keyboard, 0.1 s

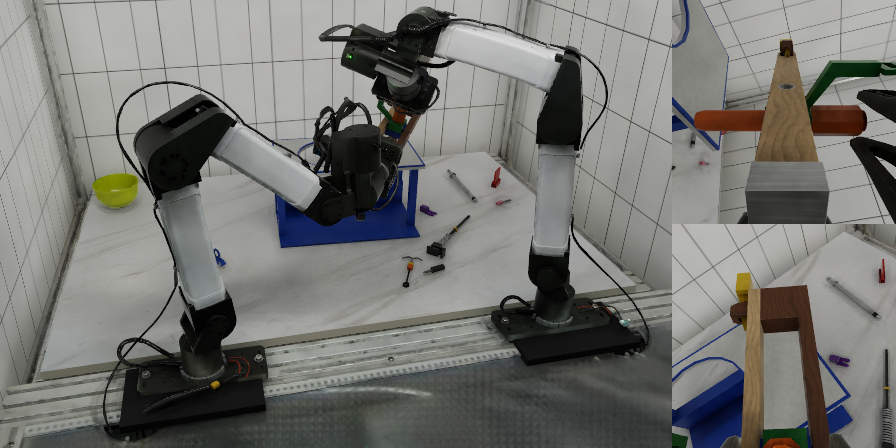R 131 350 1111, 14 51 85, 91 28 -32, 39. L 93 416 1024, 30 -2 95, 22 -97 -9, 24. Camera 685, 0 49 87, 100 0 0

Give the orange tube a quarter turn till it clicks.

L> x24
